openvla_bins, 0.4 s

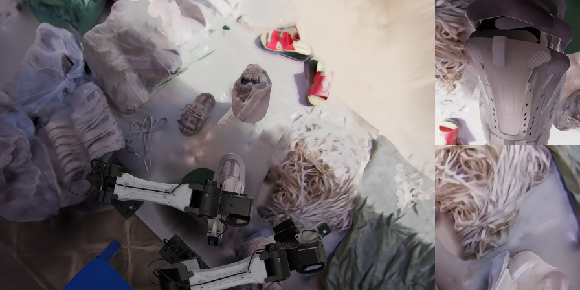R 241 274 1186, 40 -9 91, 52 84 -15, 94. L 17 163 1170, 17 11 98, -97 -13 18, 94. Camera 1647, 0 -18 -98

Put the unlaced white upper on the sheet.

128 128 128 128 128 128 255 128 136 149 123 114 133 255
